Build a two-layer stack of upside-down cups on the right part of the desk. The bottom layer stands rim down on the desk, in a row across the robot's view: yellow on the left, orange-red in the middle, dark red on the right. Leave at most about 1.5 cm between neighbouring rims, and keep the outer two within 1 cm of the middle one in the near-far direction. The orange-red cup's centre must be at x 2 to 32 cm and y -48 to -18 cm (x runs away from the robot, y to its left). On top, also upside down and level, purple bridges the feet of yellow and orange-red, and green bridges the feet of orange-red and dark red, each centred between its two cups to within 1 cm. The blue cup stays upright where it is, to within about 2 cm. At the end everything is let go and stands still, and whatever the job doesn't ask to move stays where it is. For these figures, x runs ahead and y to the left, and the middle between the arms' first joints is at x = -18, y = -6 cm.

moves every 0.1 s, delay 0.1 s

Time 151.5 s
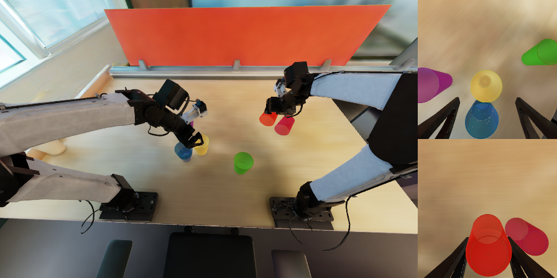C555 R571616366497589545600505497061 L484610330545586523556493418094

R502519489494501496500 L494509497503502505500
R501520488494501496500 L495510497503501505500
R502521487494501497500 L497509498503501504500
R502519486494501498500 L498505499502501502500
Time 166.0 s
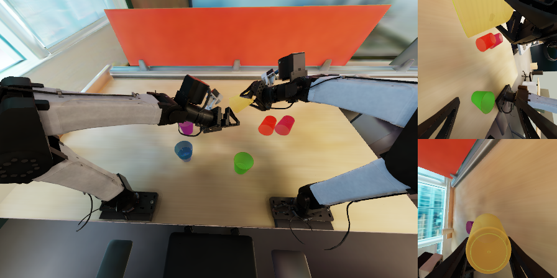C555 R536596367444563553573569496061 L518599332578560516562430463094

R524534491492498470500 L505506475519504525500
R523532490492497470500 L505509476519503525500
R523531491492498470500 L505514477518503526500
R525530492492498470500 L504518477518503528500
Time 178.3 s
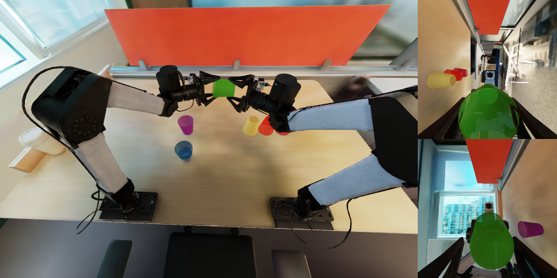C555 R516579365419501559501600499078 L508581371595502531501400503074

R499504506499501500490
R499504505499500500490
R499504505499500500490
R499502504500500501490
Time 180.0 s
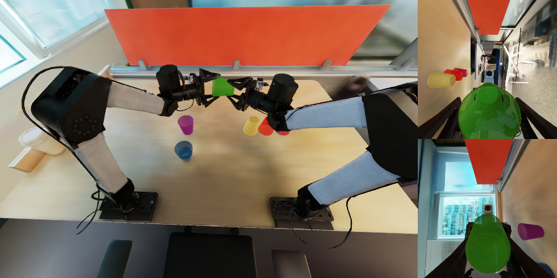C555 R516580367420501560501600499061 L507580371595502530501400503094

R536505491498499488500 L466509502504501510500
R539508488497497481500 L467516498506502517500
R535511486496494476500 L472525492507503523500
R531517487494493472500 L477531488508505527500
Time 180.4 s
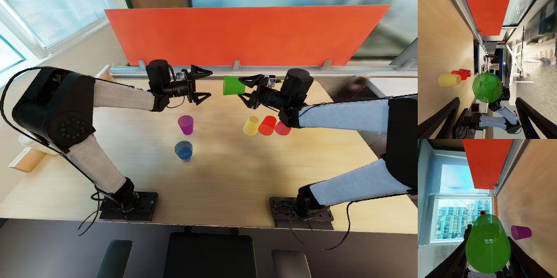C555 R529579367423511563513599498061 L497580372594511531512401498094

R530520487493492470500 L478532489509505529500
R532523484492492469500 L477532489509505530500
R533524482491492469500 L474534489509504530500
R533524480491492470500 L473535489509504531500
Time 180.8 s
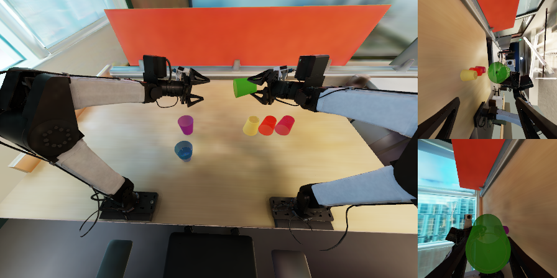C555 R540581369428535561541591496061 L493584368591532528536408488094

R534524480491492470500 L472536489509504531500
R536526481490493469500 L471534490509504532500
R537528483490494469500 L470533491510503532500
R538530483489495469500 L469531491510503532500
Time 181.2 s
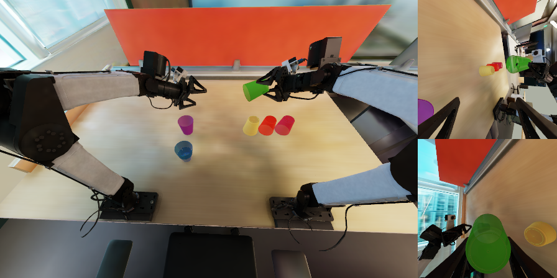C555 R549582368437553557562578496061 L488591365582550528556420479094

R539528482489495469500 L469530491510504531500
R540525483489495469500 L469528492510504531500
R541522484490495469500 L470527491510504532500
R541521484490495470500 L471526491510504532500
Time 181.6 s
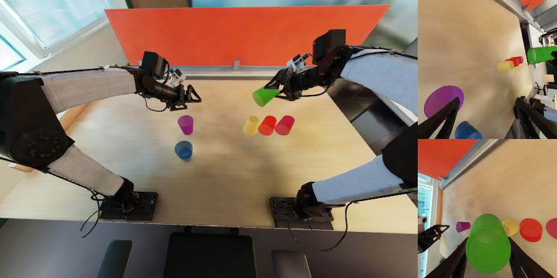C555 R562586367457574552584553494061 L479598363564570532577443470094

R542521484490496470500 L470525491510504532500
R542520485490496470500 L468526491510504532500
R540519486490496471500 L468528491509504531500
R531515487492497478500 L473527491505503525500
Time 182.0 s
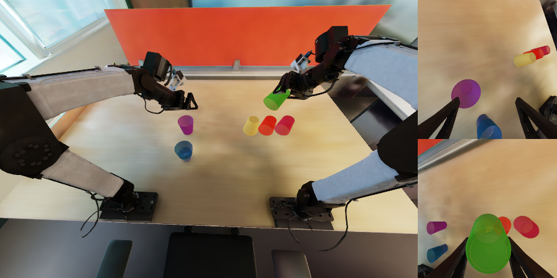C555 R573590366479585548596527495061 L473601360546580539587469460094

R525517487493498482500 L476529493503502522500
R520519488493498485500 L479528494502501519500
R516521489493498487500 L482528493502501518500
R513523489493498489500 L484524494502501515500
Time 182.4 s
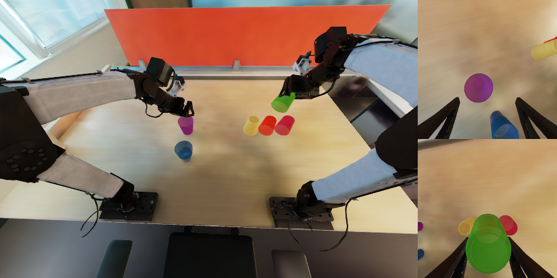C555 R579592365492588546599511496061 L469606358533585541589486458094

R509521490494498492500 L486518497502501512500
R506520491494499494500 L488515499502501509500
R504519492495499495500 L490515499502501508500
R503519492495499496500 L492517498502501508500
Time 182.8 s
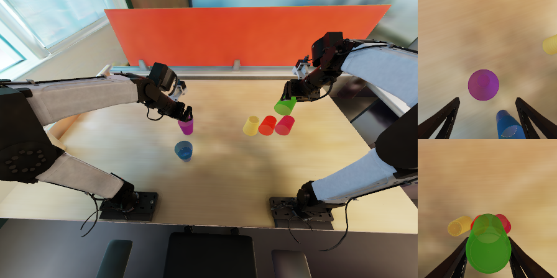C555 R582595365498589545600504495061 L467609358528586542590493456094

R502521492495499496500 L492518497501501508500
R500519492495498497500 L493516498501500507500
R499516493496498498500 L493514499500500506500
R498513493496498499500 L493513499500500505500
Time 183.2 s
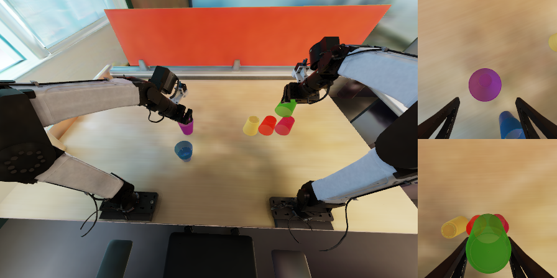C555 R583598365501590544600501495061 L467611358525587543590496456094

R497511493496498499500 L493512498499500504500
R497511492495498499500 L493512498499500504500
R497511491495498500500 L493512497499500504500
R497510492495499500500 L493512497499500504500
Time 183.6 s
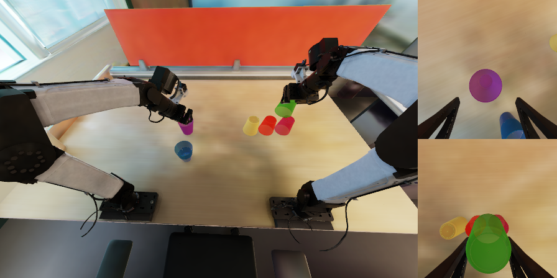C555 R583599365502590544600500496061 L467611358525586544590497456094

R498508493496499500500 L494511497498500504500
R499505495 L496506499
R500502496 L498504500
R500501497 L499503500
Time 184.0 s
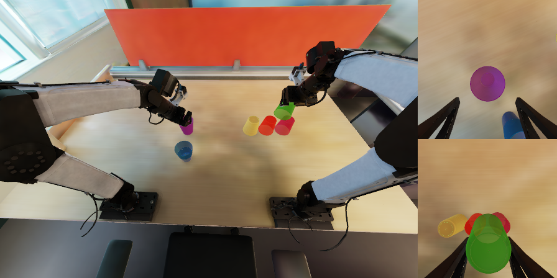C555 R582601363501591541600500497061 L466613357522587544590499456094

L499503500
L500503500
L500503500
hold
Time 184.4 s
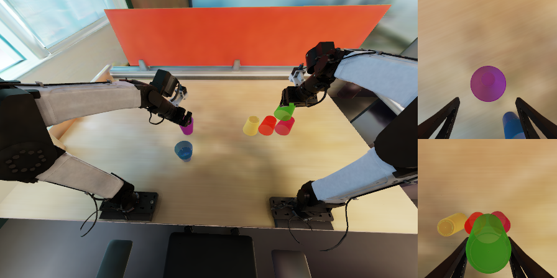C555 R582601363501591541600500497061 L466614357521588543590500456094

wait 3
L500498501
L501498501
L501498501
L501498501
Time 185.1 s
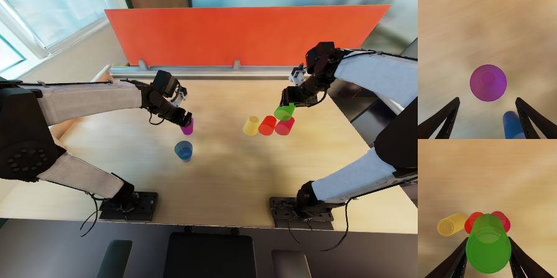C555 R582601363501591540600500497061 L465614357521588542590500456094

L501498501
L501498501
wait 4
R499503500 L505509509
R498507499 L511518519
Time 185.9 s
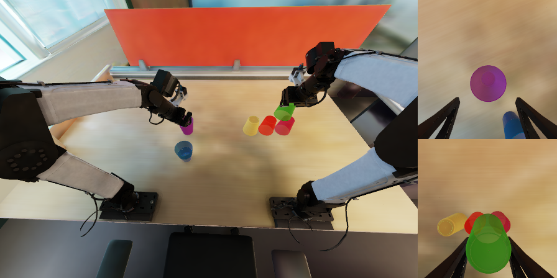C555 R582601363501591540600500497061 L466614357521588542590500456094

R499510499 L513527523
R499510502 L512529523
R499505505504500500500 L509520518503500498500
R499502506504500500500 L508512515504500497500
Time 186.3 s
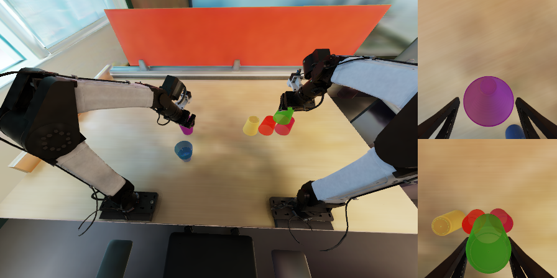C555 R582607361501593538600500497061 L468624363520590540590500456094

R499498506504500500500 L506506510504500498500
R499497505503500500500 L504504506503500498500
R499497503503500500514 L501504503502500499495
R499497503502501500514 L500505501501500500495
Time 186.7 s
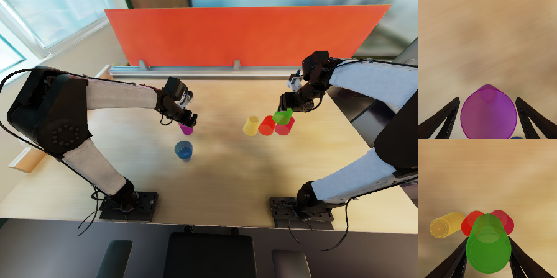C555 R582607362501592539600500497064 L470624366522588543590500456093

R499497503502501500510 L500506499500500500490
R499495503 L499506498499500500490
R499495503 L498506497499500500490
R499496502 L498506497499500501490
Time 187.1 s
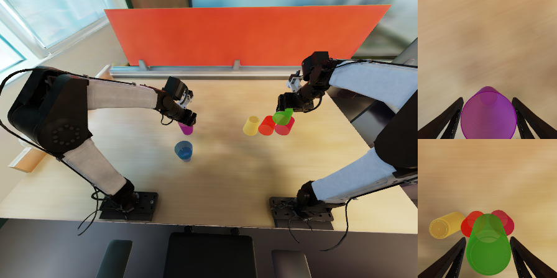C555 R582607362501592540600500497074 L470624366522587544590500456079

R499496502 L499504497499500501490
R499496501 L500502499500500500490
R500497501 L499502499499500500495
R500497501 L499502499499500500495
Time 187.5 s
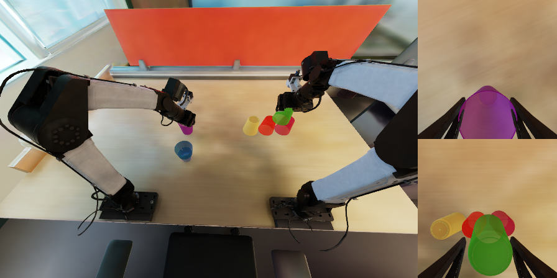C555 R582607362501591540600500496074 L470625366522587544590500456074

R501490501501500501508 L500495498498500498495
R500483501501500503508 L500489498498500496505
R498464501501500508500 L503476498496499491500
R497450499501501512500 L505463498494498486500
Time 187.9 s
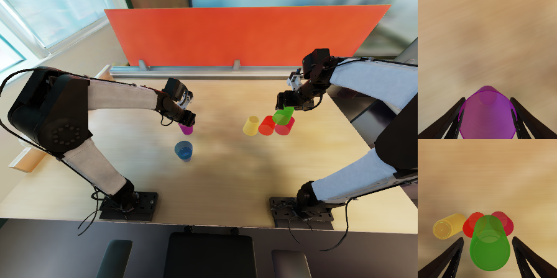C555 R582604363501591542600501496082 L470625366523587543590499456074

R489452496501501518500 L511452499493497479500
R482464491499501523500 L517443502494497474500
R472484487497500528500 L523445502493497471500
R465494489497500531500 L527452501492497470500
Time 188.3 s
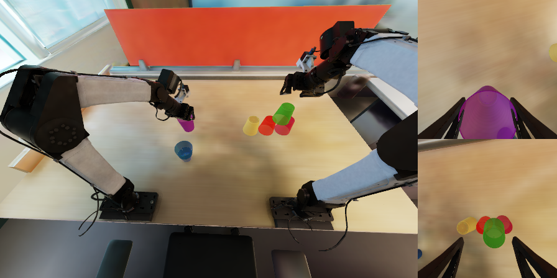C555 R578587364487587547598517495082 L472615367538585537589477460074

R461497492499501532500 L529457499491497469500
R460497494500501533500 L529460500491497469500
R460495497502502533500 L530458502491497469500
R460492500503501533500 L531455506493496468500
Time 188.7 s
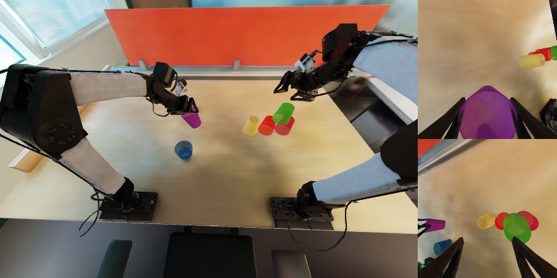C555 R570587362467582547591541493082 L477610366555578530583454468074

R459490502504501533500 L531454508494496468500
R460488503505501533500 L530456508493496467500
R459487504505501533500 L529457508493497468500
R458486504506500533500 L528460507492497468500
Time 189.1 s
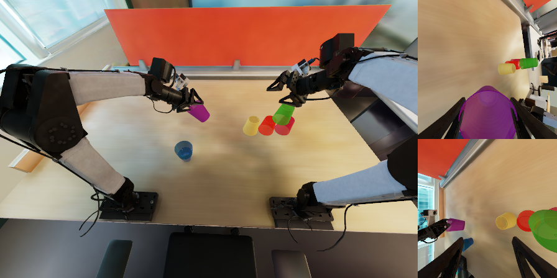C555 R559586361446566551573568490082 L486600368574560529566428478074

R459484505506500533500 L528463505491498468500
R460482505507500533500 L527464504491498468500
R461480505508500533500 L527462505492498468500
R462478505508501533500 L527459505493498468500
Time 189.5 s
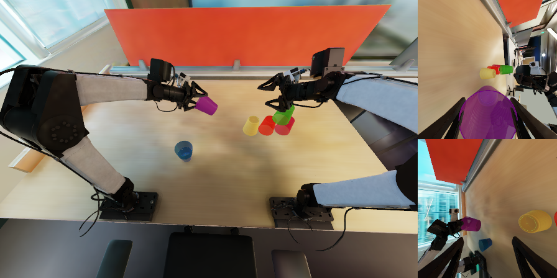C555 R547586361431547555550586489082 L492595370586541529545411491074

R463476506509501533500 L529456505494498468500
R465474506509501531500 L530456503495499469500
R476474506509500524500 L522461502497500476500
R480476507509500519500 L518464500499500481500
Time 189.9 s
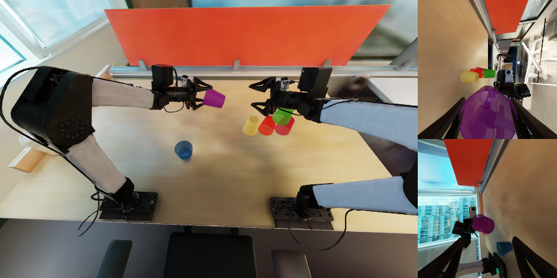C555 R536583361422524558523597491082 L500589372593521530522402501074

R483482508507500516500 L515468500501500484500
R482492506505500513500 L515473498501500486500
R485497505503501511500 L513480499500500489500
R490498505503502509500 L510483500501499491500
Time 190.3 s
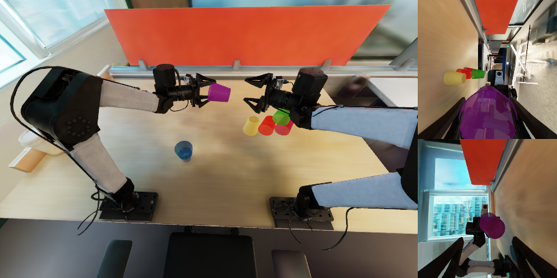C555 R530579361419510558509599496082 L504585371595511530510401504074

R493498505503502507500 L508483500502499492500
R493501506502502505500 L508484499502499493500
R493503505501501504500 L509486499502499494500
R492505505501501504500 L509487499502499495500
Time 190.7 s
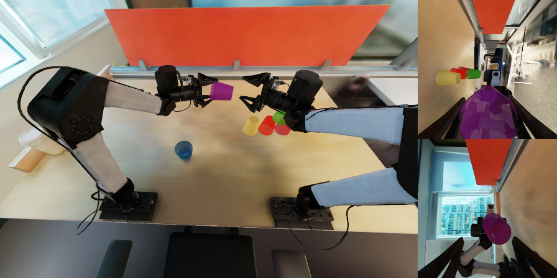C555 R528577362419504559503600498082 L506583371595507530505400505074

R495507504 L507489500502499496500
R497508504 L504489500502499496500
R500508503 L502489501503499497500
R500508503 L502490500503500497500
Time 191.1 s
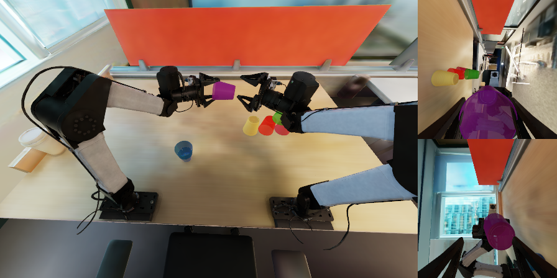C555 R526576363420500560500600499082 L507583371595505531503400506074

R500509503 L502490500503500498500
R500510502 L502491499503500498500
R500509502 L502491499503500498500
R500505501 L502492499
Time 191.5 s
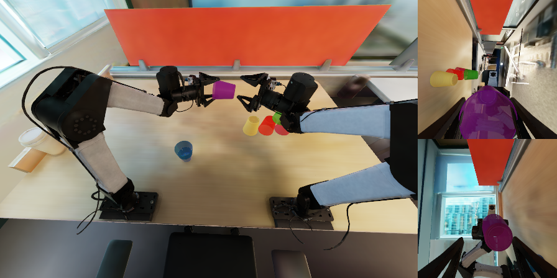C555 R526578363420501560500600498082 L507582371595504531502400505074

L501494500
L500496500
L500497500
L500498501
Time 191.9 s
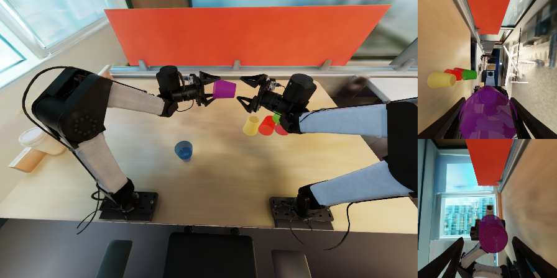C555 R526578363420501560500600498082 L508581371595502531501400503074

L500498500
L500498500
L500498500
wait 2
L500498500
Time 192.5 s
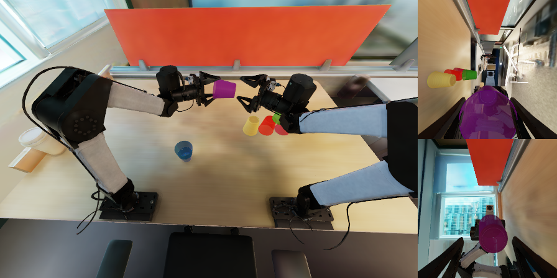C555 R526578363420501560500600499082 L508581371595502531501400503074

L500498500
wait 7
R492505500
R484509501500499500500
R477508502
R476502505
R483494506503501501500
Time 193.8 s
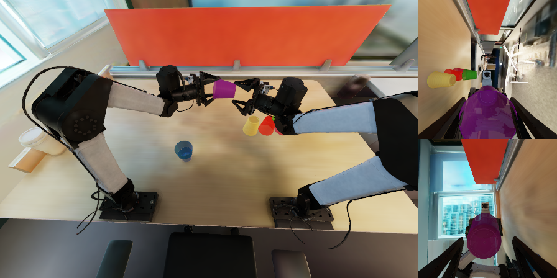C555 R520584363418504558502600495082 L508581371595502531501400503074

R488488508504502501500
R494489506503502501495
R497489505503502501495
R499491504503501501490
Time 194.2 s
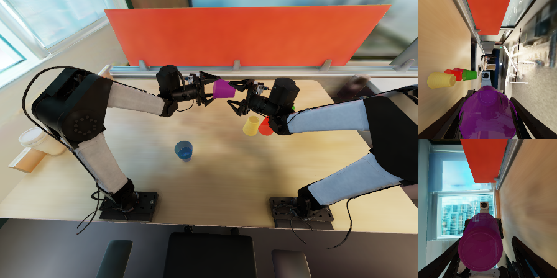C555 R517583364419503558501600496078 L508581371595502532501400503074

R499492504502501501490
R499493503502501501490
R499495503501501500490
R499497502501500500490
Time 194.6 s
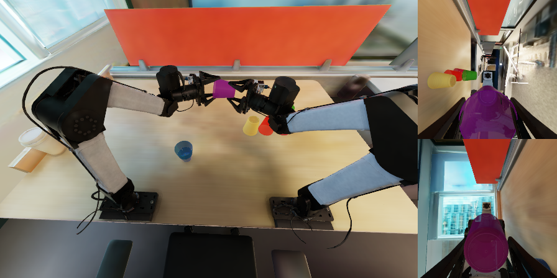C555 R516581364419502559501600498065 L507581371595502532501400504074

R499499501500500500490
R500499501500500500490
R500500501500500500495
R500500501500500500495
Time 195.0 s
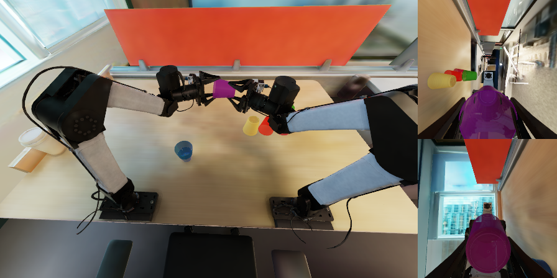C555 R516581364419501559501600499061 L507581372595502532501400504074

R500500501500500500495 L500499499500501500514
R500500501500500500505 L500499499500501500513
L500499499500501500508
R500498499
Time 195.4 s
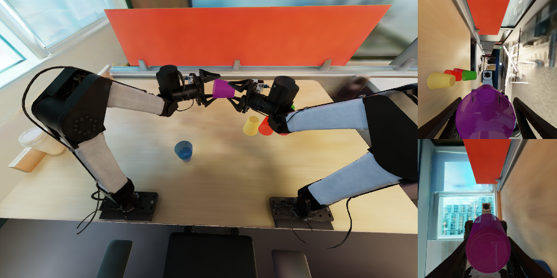C555 R516581365419502559501600498061 L508580371595502531501400503086

R500497499
R500497499
R507497498 L497501501499500500509
R513497497501500499500 L495501501499500500509
R523499495500499494500 L488501503499499500505
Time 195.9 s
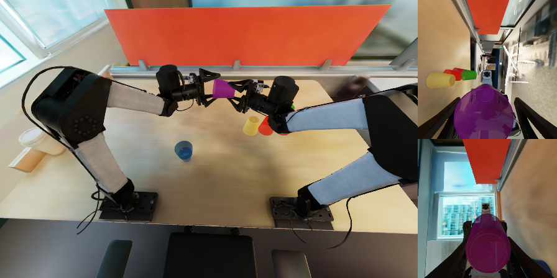C555 R516582365419502559501600498061 L508580371595502531501400503092

R531501493499499489500 L483502503
R532504491498497482500 L474503503
R527509491496496477500 L467505503
R523514492495494473500 L464509498
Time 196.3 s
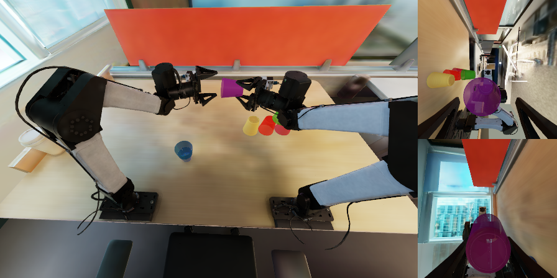C555 R525580365421510561512599499061 L503578372595501531500400501094

R522517491494494471500 L464512495497500501500
R524521489492494470500 L466513492497501501500
R525522487491494470500 L467511490497501501500
R527522486492495470500 L471510490497501501500
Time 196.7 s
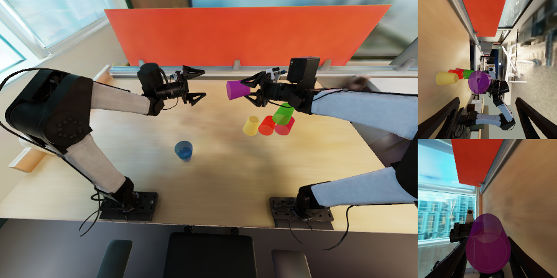C555 R531581366425532558538592497061 L492578371595500532500400501094

R529522487492496470500 L475510491497501501500
R530524488492497470500 L482511493497501501500
R530524489491497469500 L487513495496501501500
R531526490491498469500 L492514496496501501500
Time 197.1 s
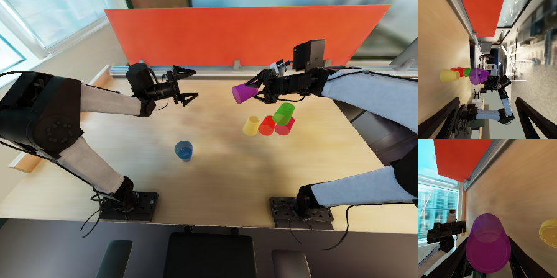C555 R538583365436553555562578497061 L485576369595500531500400500094

R532526490490498469500 L495514497496500501500
R533524490491498469500 L496513498496499501500
R533522490491498469500 L496513499496499501500
R533520490491498469500 L496512499496499501500
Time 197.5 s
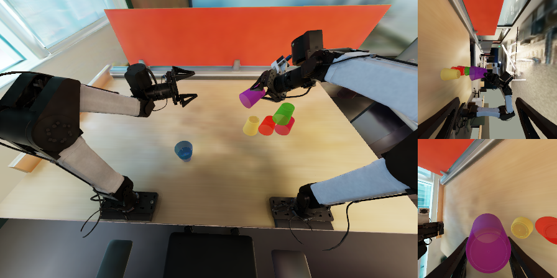C555 R546587366453572551583556496061 L484577369595500530500400500094

R533519490491499470500 L496513500496499501500
R532519490492498470500 L496511500497499501500
R530518490492498470500 L497508501
R526521490492498473500 L499505501
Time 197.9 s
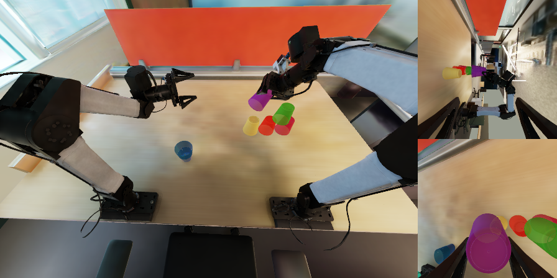C555 R555590365478586547596527496061 L483579368595501531500400502094

R521522492493499478500 L500504501
R517521492494500483500 L500503501
R513519493495500487500 L500503501
R510516493496501491500 L500503501
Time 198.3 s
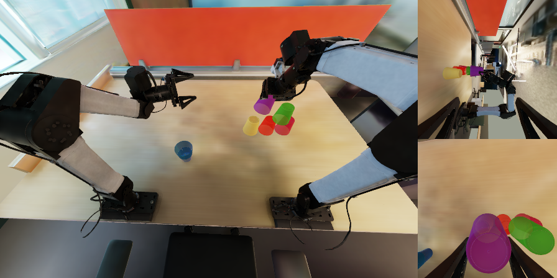C555 R559594365493589545600509497061 L483579368595501531500400503094

R507518492495501493500 L500503500
R505520492495501495500 L500503500
R504521493496501495500 L500503501
R504521494496500496500 L500502501
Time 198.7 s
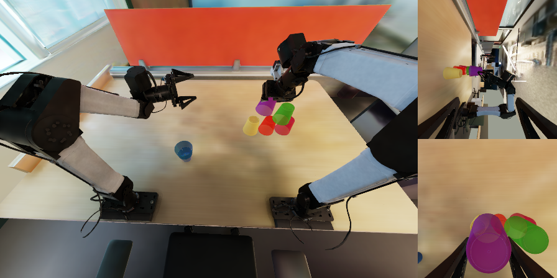C555 R560596364498590544600504497061 L483579368595501531500400503094

R503518495496500496500
R503514496497501497500
R502512496497501498500
R502511495497501499500
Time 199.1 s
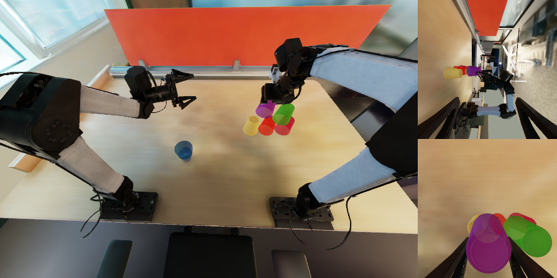C555 R561598364500590543600501497061 L483579368595502531501400503094

R502511495497501499500
R502511495497501499500
R502511494497501499500
R502509495497501499500
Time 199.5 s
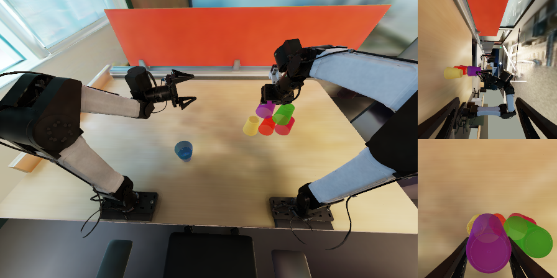C555 R561600364501591542600500497061 L483580368595502531501400503094

R501505497
R500502499
hold
hold
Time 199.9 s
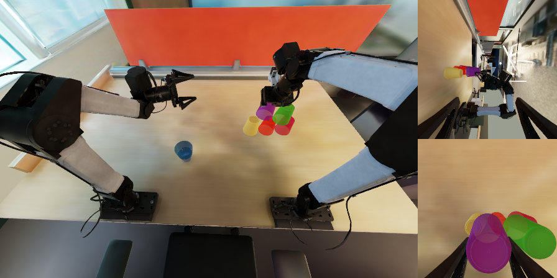C555 R561601363502591541600500497061 L483580368595502531501400503094

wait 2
R500505497
R499509496
R499512497
R499509500
R499504504503500500500
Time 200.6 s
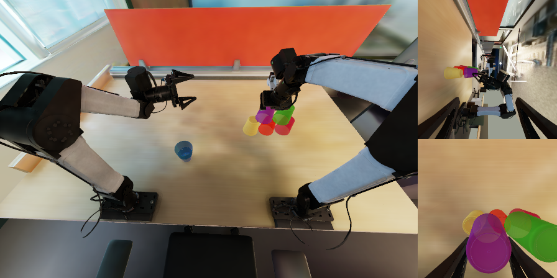C555 R561606361502592538600499497061 L483580368595502531501400503094

R499502505504500500500
R499499505503500500500
R500498504
R500497502502500501514
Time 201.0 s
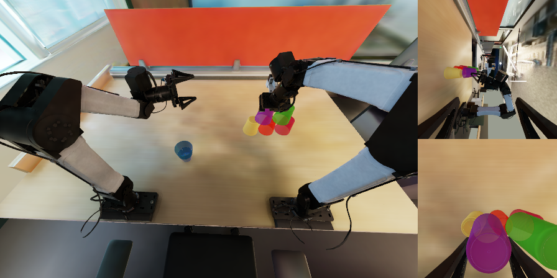C555 R561607362503592539600498497061 L483580368595502531501400503094

R500497502502500501514
R500497502502500501510
R500497502
R500497502
